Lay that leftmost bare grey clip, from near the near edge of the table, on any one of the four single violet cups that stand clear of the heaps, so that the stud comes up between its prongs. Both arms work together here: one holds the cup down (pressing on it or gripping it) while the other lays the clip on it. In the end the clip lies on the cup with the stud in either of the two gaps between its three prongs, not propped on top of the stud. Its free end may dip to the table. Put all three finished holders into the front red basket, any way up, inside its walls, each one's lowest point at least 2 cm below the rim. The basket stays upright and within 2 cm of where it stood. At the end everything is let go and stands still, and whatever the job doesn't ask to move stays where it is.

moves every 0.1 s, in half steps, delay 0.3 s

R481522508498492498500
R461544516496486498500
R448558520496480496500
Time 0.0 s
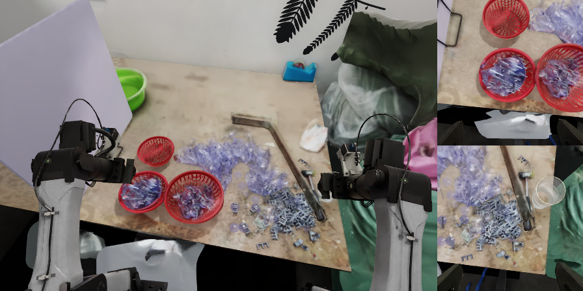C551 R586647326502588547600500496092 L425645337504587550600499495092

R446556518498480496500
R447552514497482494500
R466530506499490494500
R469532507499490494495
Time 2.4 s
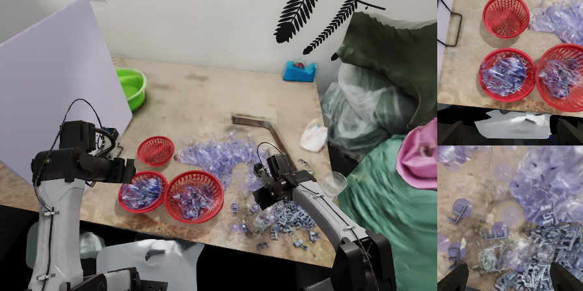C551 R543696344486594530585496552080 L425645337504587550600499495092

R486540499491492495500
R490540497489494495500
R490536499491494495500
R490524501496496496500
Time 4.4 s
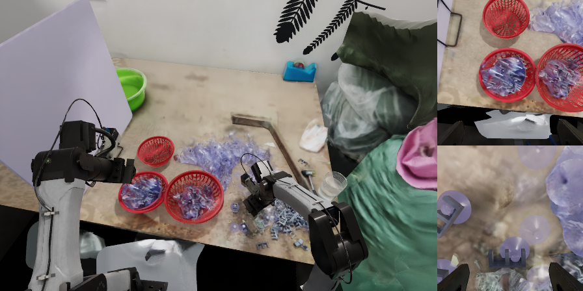C551 R538713343489598516580499560080 L425645337504587550600499495092

R499496506
R498498504
R498498504
R498498504
R498498504
R498498504
R498498504
R498498504
R498498504
R498498504
R500498504
R500498504
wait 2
R502510498498500498500
R503520494494500497500
R505526491491500495500
R505522491494500497500
R505518491494500497500
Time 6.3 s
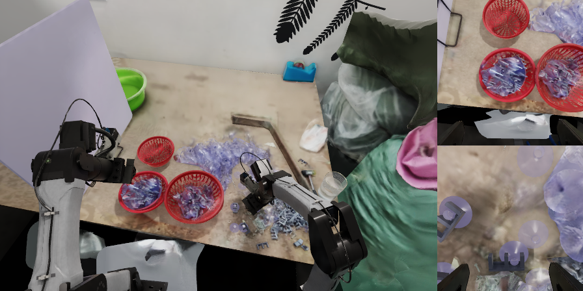C551 R538714344489598516580499561080 L425645337504587550600499495092

R505516491494500497500
R505520489494500497500
R505520489494500497500
R505518489494500497500
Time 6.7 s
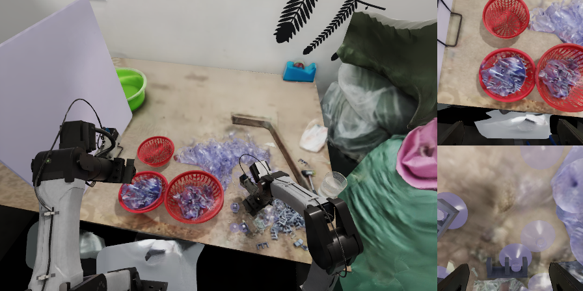C551 R538717343490599512580501561080 L425645337504587550600499495092

R505514491
R503510492
R503504494
R503504494
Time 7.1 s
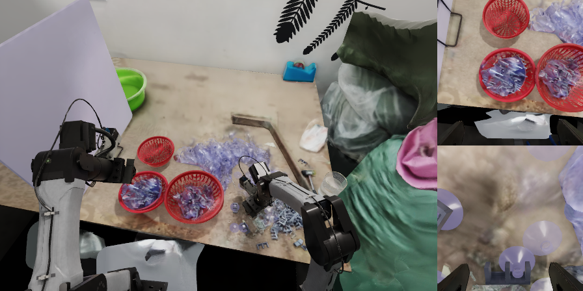C551 R539720342491599510580501561080 L425645337504587550600499495092

R503504494
R503504494
R503504494
R503504494
R503504494
R503504494
R503504494
R504504496
R504504496
R504504496
R504504496
R503504494
R503504494
R503504494
R503504494
R503504494
R503504494
R503504494
R504504496
R504504496
R502502496
R502502496
R502502496498500500493
R502502496498500500493
R502502496498500500486
R502502496498500500486
R502502496498500500486
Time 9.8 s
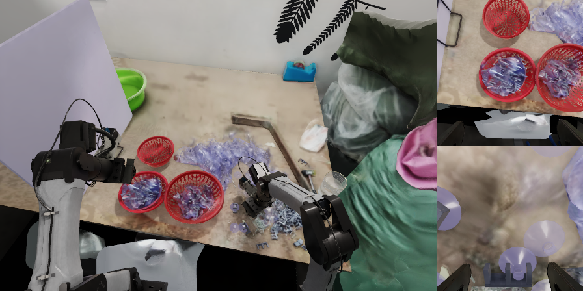C551 R539720342492599509579501561074 L425645337504587550600499495092

R502502496498500500486
R502502496500500500486
R502502498500500500486
R500500500500500500486
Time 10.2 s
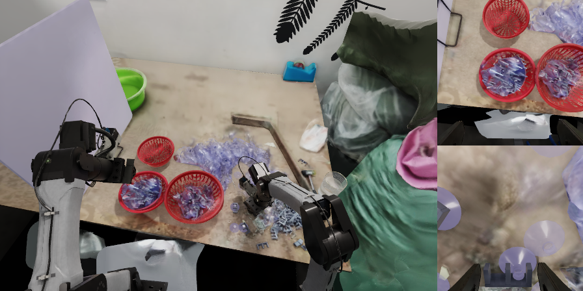C551 R539720342492599509579501561051 L425645337504587550600499495092

R500498504502500500486
R498498504502500500486
R498496504502500500493
R500498504502500500493
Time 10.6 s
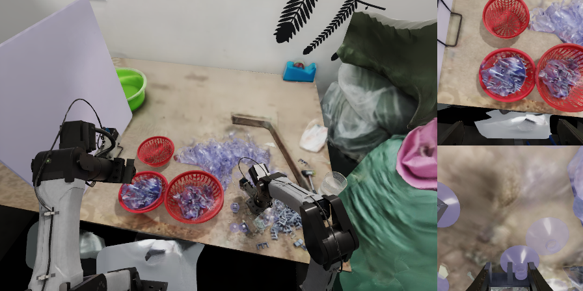C551 R539720341492599508579501561035 L425645337504587550600499495092

R497472510508500503493
R496448517517500506490
R485422514516500514490
R477396510514498521490
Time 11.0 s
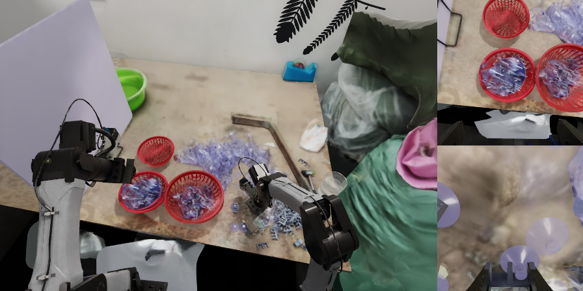C551 R539720341492599509579501561035 L425645337504587550600499495092

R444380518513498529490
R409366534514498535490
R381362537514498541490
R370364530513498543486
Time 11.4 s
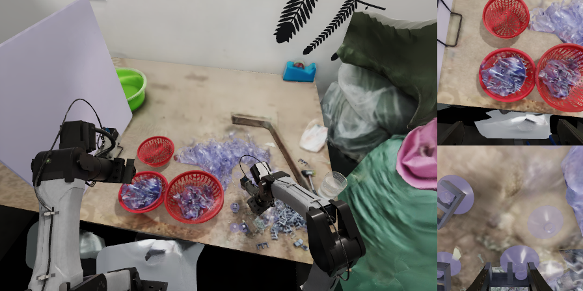C551 R538712339489599508579504561034 L425645337504587550600499495092

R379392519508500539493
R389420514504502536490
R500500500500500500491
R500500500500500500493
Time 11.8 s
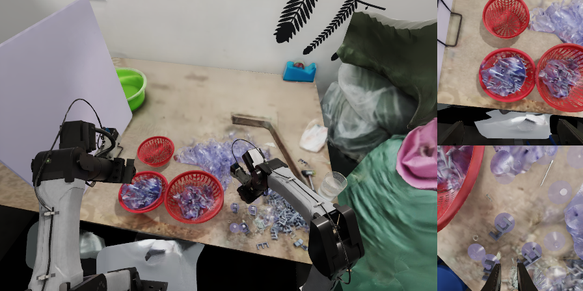C551 R521694344472595514575513565014 L425645337504587550600499495092

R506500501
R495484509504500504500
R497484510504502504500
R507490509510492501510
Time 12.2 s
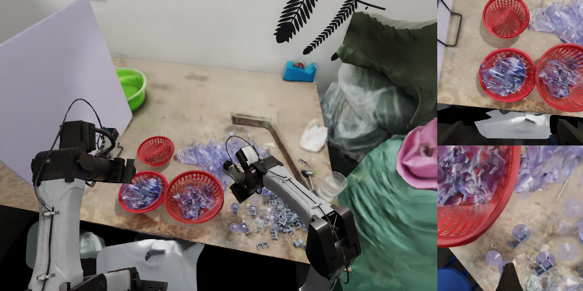C551 R517694343470595512574515565000 L425645337504587550600499495092

R517498508514484501510
R533508505520474496519
R545508503526466495514
R551500507532460495521
R551494507534456494515
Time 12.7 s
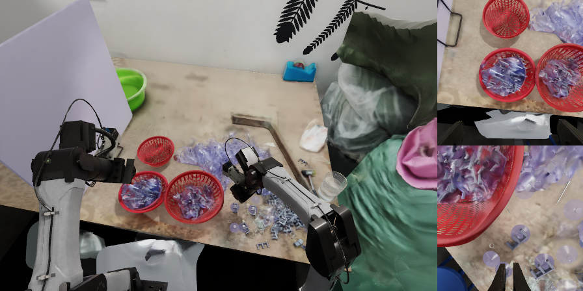C551 R518697342471595511570513570016 L425645337504587550600499495092

R551498505533454492521
R551504505533454492514
R545508505533454492520
R539510504531454493515
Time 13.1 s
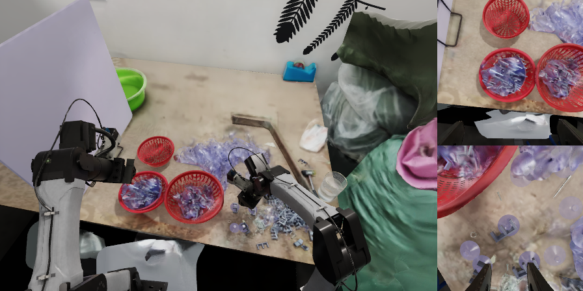C551 R526702341471594516555503584044 L425645337504587550600499495092

R524498503526466495507
R517498504514478497500
R509498507506488499500
R509502509502494500500
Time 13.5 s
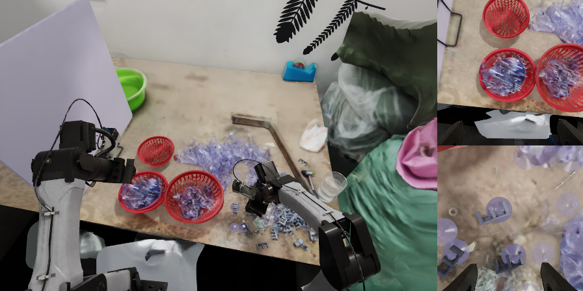C551 R533708340471594520534491593064 L425645337504587550600499495092

R509508507
R509514505496498500500
R506514503
R506514503496500500500
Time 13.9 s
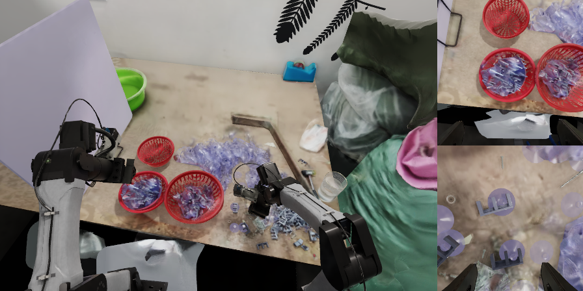C551 R534709340472594520531489595064 L425645337504587550600499495092

R506512503496500500500
R506512503
R505506506
R503500506
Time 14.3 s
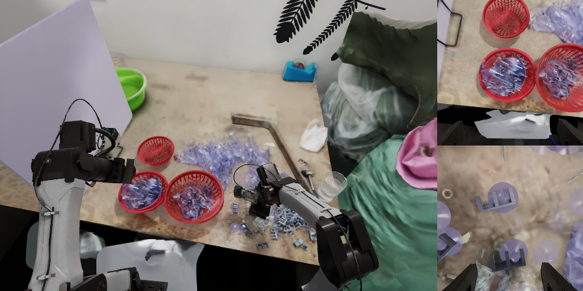C551 R535712340473595517530492595064 L425645337504587550600499495092

R503498506
R503498506
R503498506
R501498506
R498498504
R496498502
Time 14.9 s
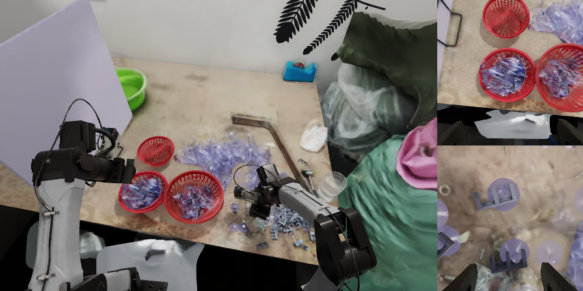C551 R536713340474595516530492595064 L425645337504587550600499495092

R496498502
R496498502
R496498502
R496498502
R496498502
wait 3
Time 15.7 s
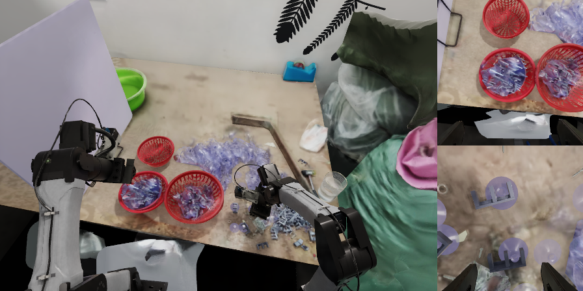C551 R536713340473595516530492595064 L425645337504587550600499495092

hold
hold
R502510500496500498500
R504518500492500499500
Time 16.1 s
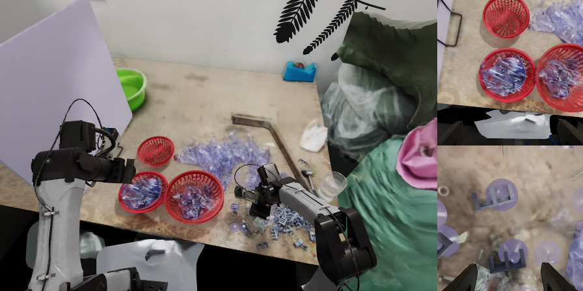C551 R536713340473595516530493595064 L425645337504587550600499495092

R504522502492500499500
R502514504
R498508504496500498500
R498508504
R498510504496500498500
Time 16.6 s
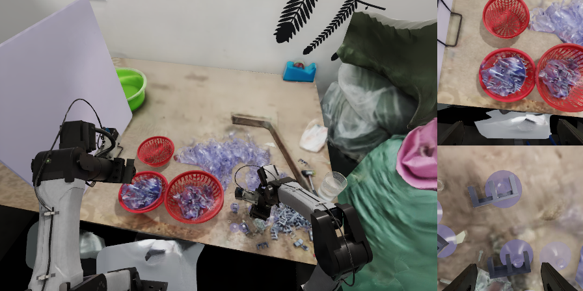C551 R537717339473596511530497595064 L425645337504587550600499495092

R498508504496500498500
R499502506
R497496508
R499492510
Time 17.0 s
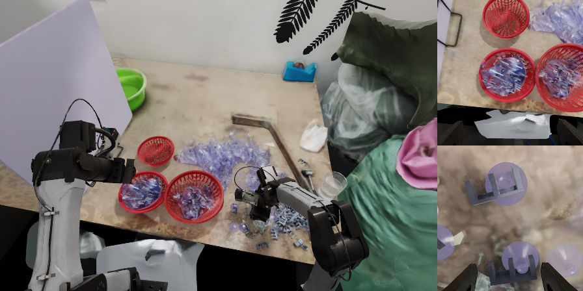C551 R537720338474596508530500595064 L425645337504587550600499495092

R499492510
R499492510
R499492510
R499492510
R499492510
R499492510
R499492510
R499492508
R500496504
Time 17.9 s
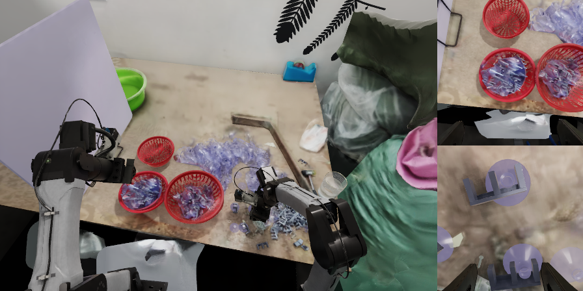C551 R537721338474596507530501595064 L425645337504587550600499495092

hold
hold
R500498502502500498493
R500498502502500498493
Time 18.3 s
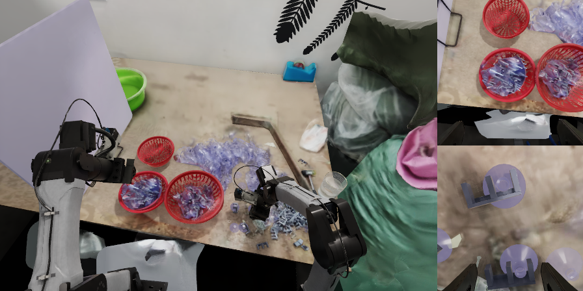C551 R536720339474596508530500595064 L425645337504587550600499495092

R502498502502500498486
R502498502502500498486
R502498502502500498486
R502498502502500498486
R502498502502500498486
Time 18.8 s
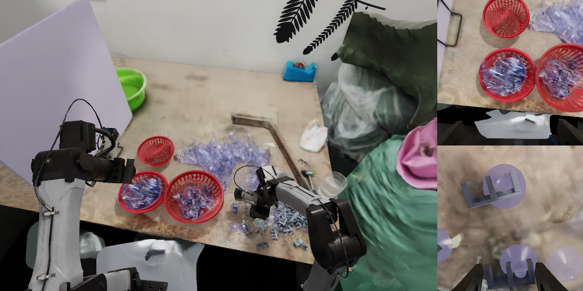C551 R536720339474596508530500595047 L425645337504587550600499495092

R502498502502500498486
R502498502502500498493
R500498502500500500493
R499474506508500501493
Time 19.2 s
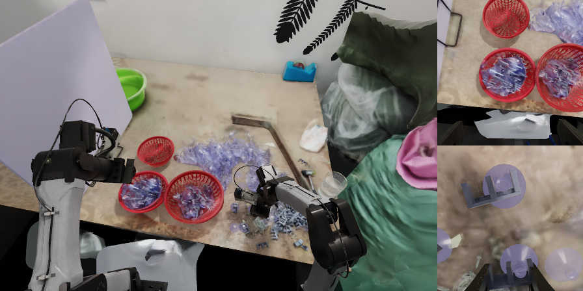C551 R536720339474596508530500595037 L425645337504587550600499495092

R497450512517500504490
R495432511519490504490
R494420505519480504490
R467410508516468502490
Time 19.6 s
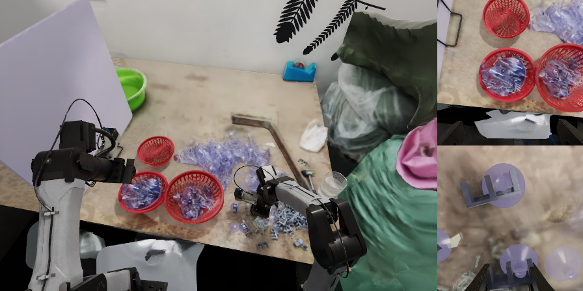C551 R537719340475596509530499595037 L425645337504587550600499495092

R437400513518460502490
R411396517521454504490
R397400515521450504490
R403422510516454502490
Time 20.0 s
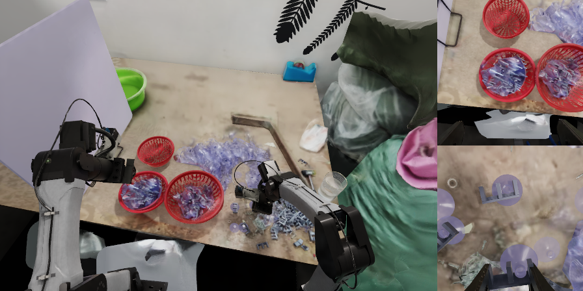C551 R534707340474596511519494598037 L425645337504587550600499495092

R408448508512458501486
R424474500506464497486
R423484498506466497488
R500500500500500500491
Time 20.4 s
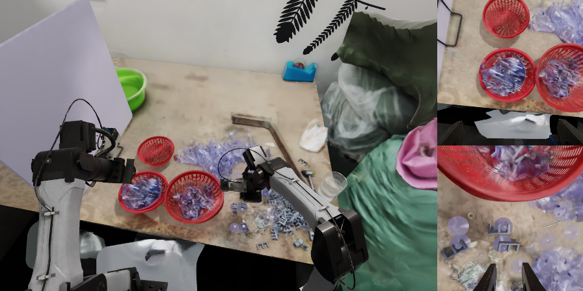C551 R518691343469594514495483599021 L425645337504587550600499495092

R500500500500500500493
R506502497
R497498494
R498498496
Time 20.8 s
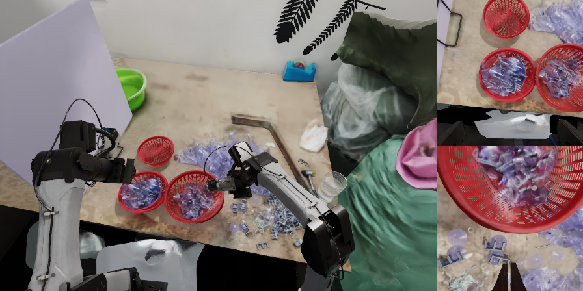C551 R513690344469594513486482597000 L425645337504587550600499495092

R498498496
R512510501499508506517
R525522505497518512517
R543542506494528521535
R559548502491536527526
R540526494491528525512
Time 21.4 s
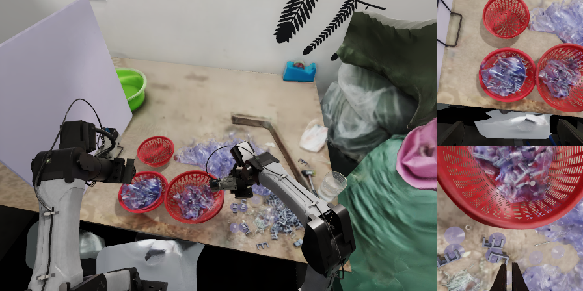C551 R514692346468594515488481597016 L425645337504587550600499495092

R529524489491528527527
R521526492493528529527
R521528486491526527512
R516528482486518518505
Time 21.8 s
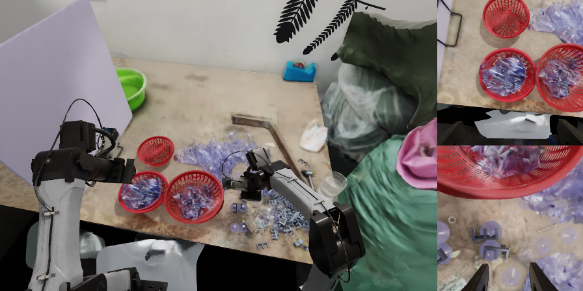C551 R523701349462590520508481598062 L425645337504587550600499495092

R504524479485510514500
R498522482487506509500
R500530482487504507500
R502534484485504506500
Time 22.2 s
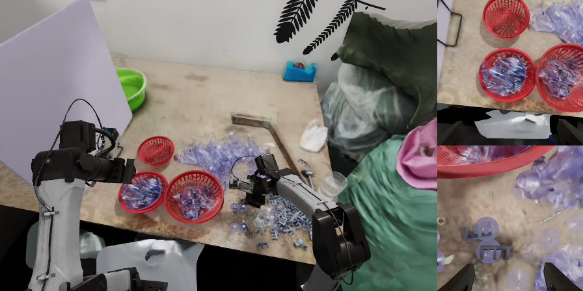C551 R527705349459589521517485597072 L425645337504587550600499495092

R502538482485504506500
R500538482485504506500
R500534482486504505500
R500534482486504505500
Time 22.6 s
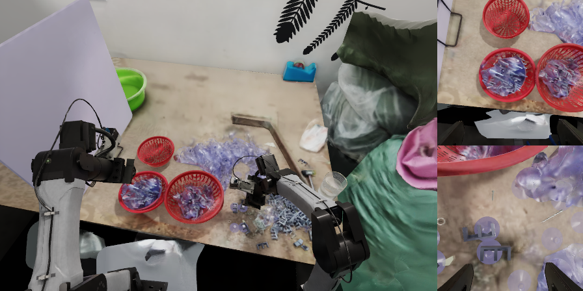C551 R528708349459589519519488598072 L425645337504587550600499495092

R500530482486504505500
R498524482488502505500
R498520482490502505500
R498516484490502505500
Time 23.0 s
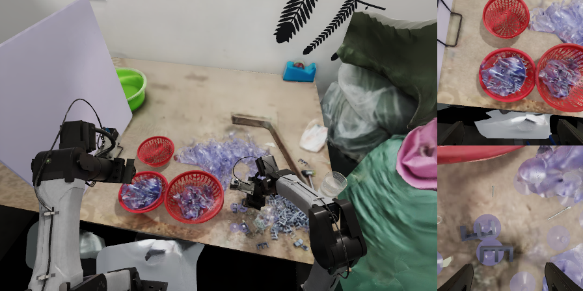C551 R528710349459590517519490598072 L425645337504587550600499495092

R496516484490502505500
R496516484490502505500
R496516484490502505500
R496516484490502505500
R496516484490502505500
R498514484492502505500
R499510488494502505500
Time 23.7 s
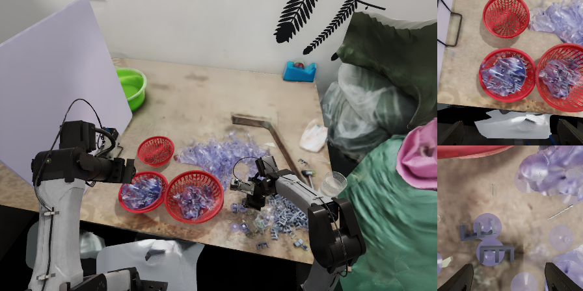C551 R528711349459590516520491598072 L425646337504587550600499495092

R499504494
hold
hold
hold
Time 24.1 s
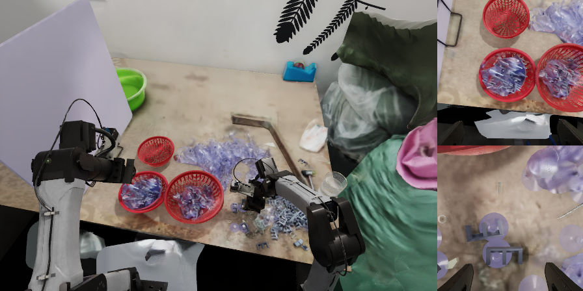C551 R528712347457589513520495598072 L425646337504587550600499495092

R496502500500502500500
R490502503500504500500
R490502503
R492504501
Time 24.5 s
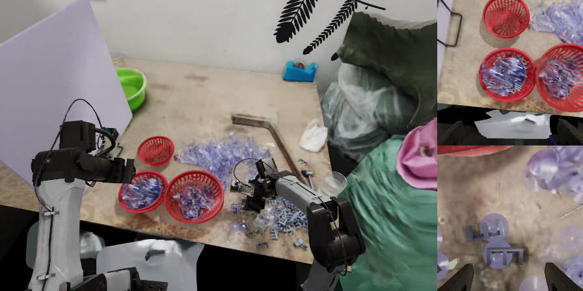C551 R528713347457589513521495598072 L425646337504587550600499495092

R494504501
R494504499
R494504499
R496502498
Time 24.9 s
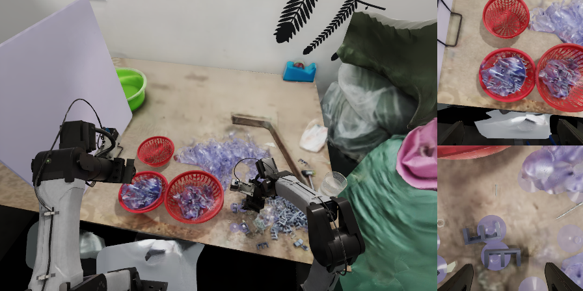C551 R527713347457589514523496597072 L425646337504587550600499495092

R496502498
R496502498
R496502498
R496502498
R496502498
R496502498
R496502498
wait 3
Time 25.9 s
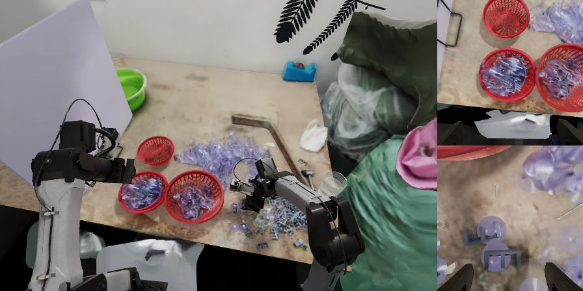C551 R527713347457589514523496597072 L425646337504587549600499495092

hold
hold
hold
R500512496496502500500
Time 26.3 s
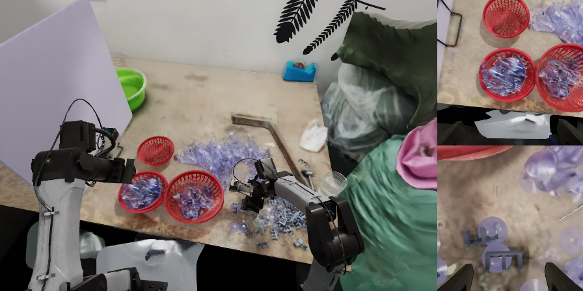C551 R527713347457589514523495597072 L425646337504587549600499495092

R497520494494502499500
R499526492492502499500
R499522492494500499500
R501516492494500499500
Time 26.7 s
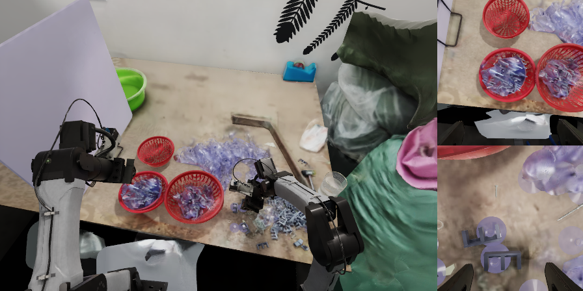C551 R527715347458590513523497597072 L425646337504587549600499495092

R501516494494500499500
R499516492494500499500
R501518492494500499500
R499512494
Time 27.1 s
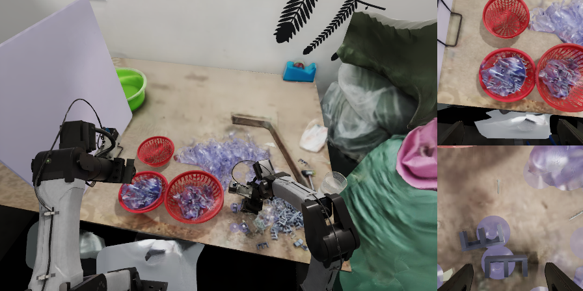C551 R527718346459590510523499597072 L425646337504587549600499495092

R502508496
R502504496
hold
hold
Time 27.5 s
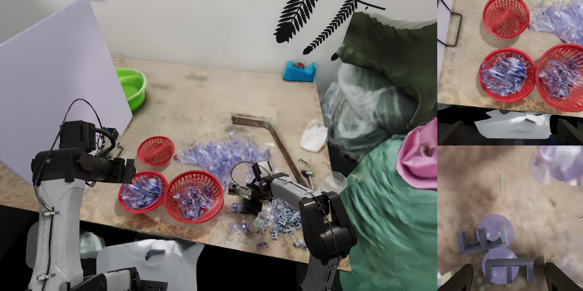C551 R527720346459591509523501597072 L425646337504587549600499495092

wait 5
R500498500500502500495
R500498500500502500495
R500498502500500500493
R498498502500500500493
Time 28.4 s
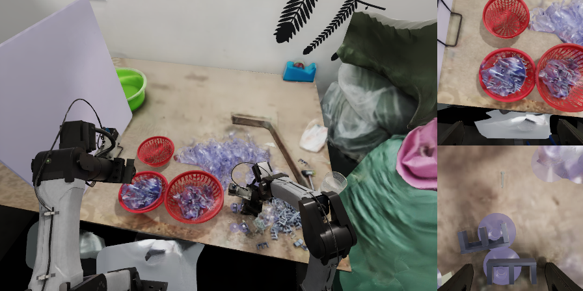C551 R527720345459591508523502597069 L425646337504587549600499495092

R498496502500500500493
R498496502500500500493
R498498502500500500493
R498498502500500500493
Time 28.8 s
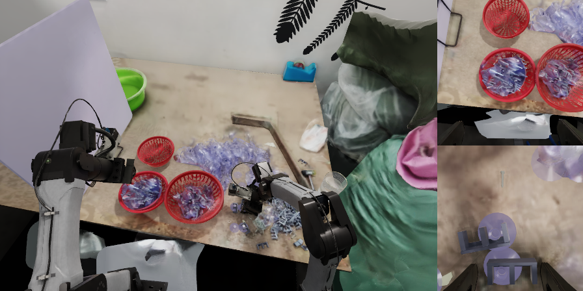C551 R527720345459591508524502597061 L425646337504587549600499495092

R498498502500500500493
R498496502500500500493
R498496502500500500493
R498498502500500500493
